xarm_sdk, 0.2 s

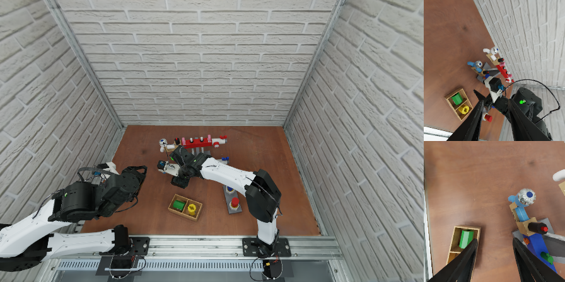R 255 95 149, 20 50 -84, 97 -21 11, 56. L 178 184 325, 84 -14 -53, 42 -45 79, 38. Camera -140 -73 889, 64 1 -77, 1 -100 0
right.set_servo_cartesian([255.1, 94.8, 149.3, 172.8, -32.0, 81.7])
right.set_gripper_position(538)
left.set_servo_cartesian([178.2, 183.5, 325.1, 124.0, -18.5, 68.2])
left.set_gripper_position(365)

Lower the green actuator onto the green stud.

right.set_servo_cartesian([201.1, 68.9, 104.9, 179.0, -17.8, 72.6])
right.set_gripper_position(542)
left.set_servo_cartesian([178.5, 183.7, 325.4, 124.0, -18.7, 68.0])
left.set_gripper_position(371)
